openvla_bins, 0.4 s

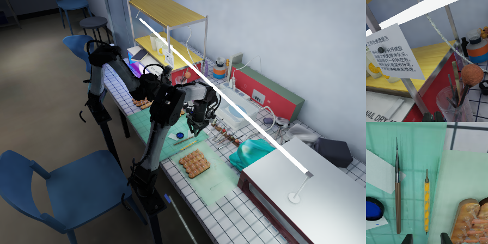R 57 54 1132, -13 79 60, 61 55 -58, 24. L -78 -257 1265, 45 -65 61, 83 55 -3, 4. Camera 907, -1 -72 -70

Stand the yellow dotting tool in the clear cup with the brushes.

128 137 136 128 129 128 65 150 110 148 135 128 128 0
